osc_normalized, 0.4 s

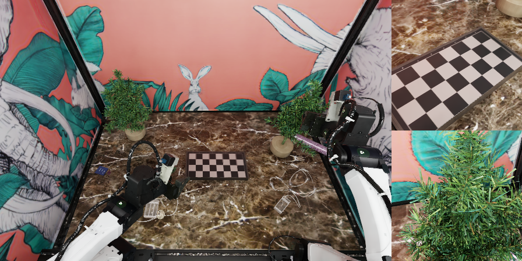R 371 -351 360, 91 -14 -38, -17 -98 -4, 90. L 248 115 191, 65 -64 -40, -66 -74 12, 67. Camera -116 55 880, 64 0 -77, 0 -100 0

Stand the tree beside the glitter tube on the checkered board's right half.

[-0.004, -0.055, 0.090, -0.032, -0.053, -0.029, -0.99, -0.068, 0.014, 0.042, -0.016, -0.103, -0.103, -0.40]
